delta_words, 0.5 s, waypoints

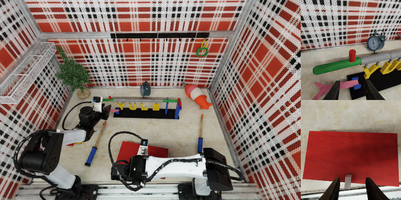R -37 740 237, 1 84 55, 99 6 -12, 41. L -275 730 570, 29 25 92, 96 -4 -29, 40. Camera 882, 0 76 65, 100 0 0

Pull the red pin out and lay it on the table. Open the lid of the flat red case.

R left 13 down 10 near 39 tipnear 4 cw 3 tipright 2 open 1 L right 4 up 24 away 8 tipaway 5 cw 1 open 1
